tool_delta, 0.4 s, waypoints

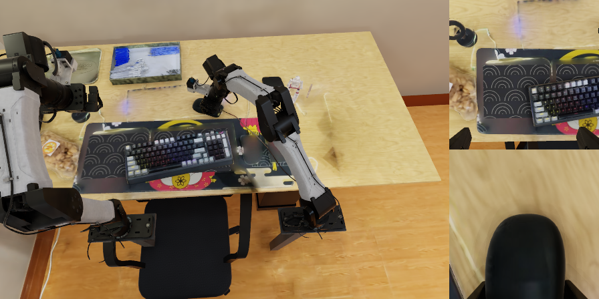R -79 843 636, -40 90 15, 36 0 93, 65. L -396 557 426, -2 90 43, 100 0 4, 95. Camera 862, -1 89 46, 100 1 0

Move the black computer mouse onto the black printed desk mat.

R501496504502501499522 L500500500
